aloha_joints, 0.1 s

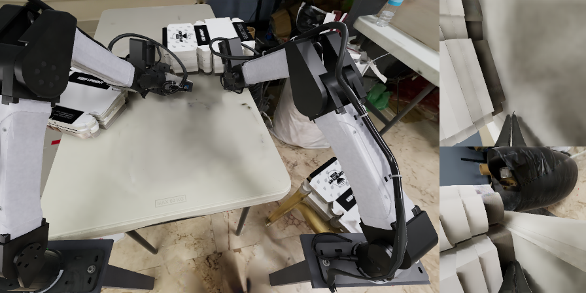R joints 26 152 114 2 24 107, 633 -82 6, 84 -4 -54, -53 4 -84, 0. L joints -15 138 87 17 4 95, 597 145 13, 79 -27 -55, -50 22 -83, 0. Camera -44 -9 460, 59 -3 -81, -3 -100 2
[-0.255, 2.401, 1.510, 0.303, 0.068, 1.658, 0.00, 0.448, 2.650, 1.981, 0.040, 0.425, 1.865, 0.00]

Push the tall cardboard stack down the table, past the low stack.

[-0.255, 2.401, 1.510, 0.303, 0.068, 1.658, 0.00, 0.437, 2.664, 2.045, 0.028, 0.441, 1.880, 0.00]
